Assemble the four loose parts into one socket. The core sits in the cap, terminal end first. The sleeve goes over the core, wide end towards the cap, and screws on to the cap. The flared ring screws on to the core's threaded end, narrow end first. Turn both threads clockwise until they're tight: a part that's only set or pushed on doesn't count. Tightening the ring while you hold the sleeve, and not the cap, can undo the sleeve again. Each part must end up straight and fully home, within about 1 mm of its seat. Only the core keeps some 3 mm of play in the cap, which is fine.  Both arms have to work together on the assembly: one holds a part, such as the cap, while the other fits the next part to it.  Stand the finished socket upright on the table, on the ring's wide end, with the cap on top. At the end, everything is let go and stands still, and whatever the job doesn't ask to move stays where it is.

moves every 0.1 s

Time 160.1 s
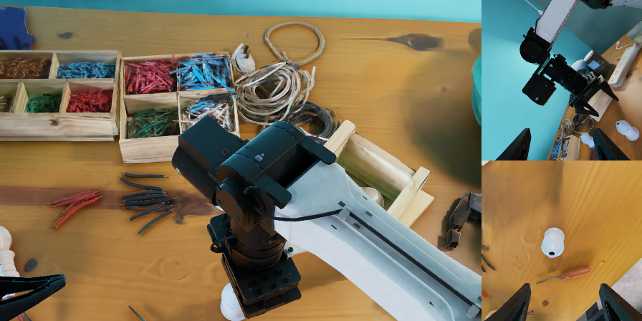C557 R506670316498600498540499408071 L466632294590488541533580450063

hold
R500502500
R500502500
hold
hold
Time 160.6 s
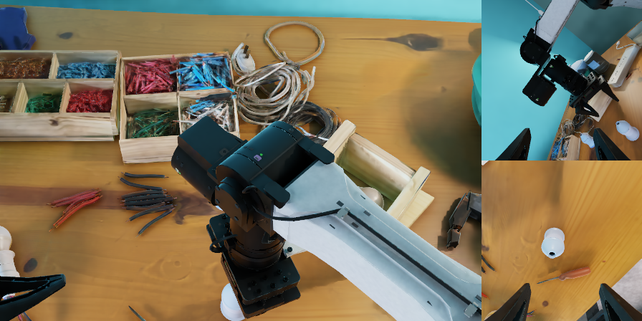C557 R506670316498600498540499408071 L466632294590488541533580450063

hold
hold
hold
hold
hold
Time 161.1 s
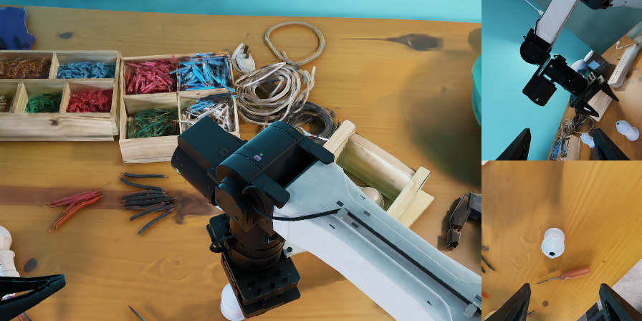C557 R506670316498600498540499408071 L466632294590488541533580450063

done
